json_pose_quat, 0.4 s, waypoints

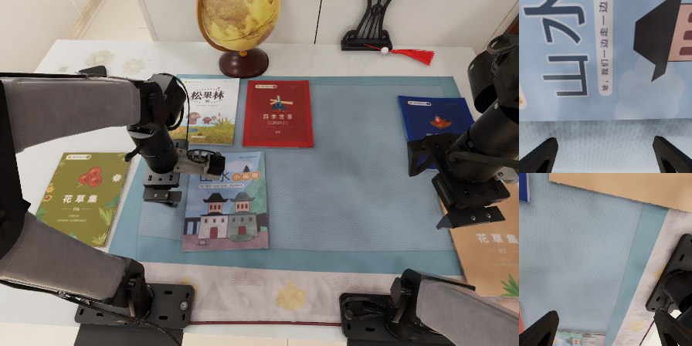R 163 -255 142, 0 1 -100, -98 -21 0, 92. L 236 203 19, -1 2 -100, -100 -6 0, 92. Camera -45 -5 545, 51 5 -86, 5 -100 -2
{"right": {"position": [0.163, -0.255, 0.142], "rotation": [0.003, -0.778, 0.628, 0.003], "gripper": 0.092}, "left": {"position": [0.236, 0.203, 0.019], "rotation": [0.005, -0.728, 0.685, 0.009], "gripper": 0.092}}

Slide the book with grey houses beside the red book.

{"right": {"position": [0.163, -0.255, 0.141], "rotation": [0.003, -0.778, 0.628, 0.002]}, "left": {"position": [0.235, 0.201, 0.021], "rotation": [0.001, -0.728, 0.686, 0.005]}}
